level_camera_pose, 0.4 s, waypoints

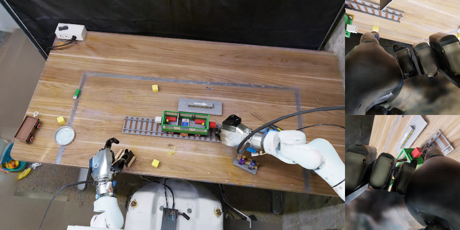R 212 971 406, 3 90 44, 98 6 -19, 19, tips 37 -142 241, 38 -170 241, 32 -137 144, 51 -142 133, 63 -144 118. L -195 1007 349, 38 67 64, -76 -17 63, 35, tips -43 143 235, -44 189 236, -17 148 143, 1 156 132, 19 161 122. Camera 1135, 0 90 44, 100 0 0
R553743352503590544598506481019t500500500i500500500m500500500r500500500l500500500 L451752337538567564424483563035t500500500i500500500m500500500r500500500l500500500

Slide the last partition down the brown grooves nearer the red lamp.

R587744337517576563596501473022t500499500i500501500 L453756330535564568416490553022t503506498i503493498
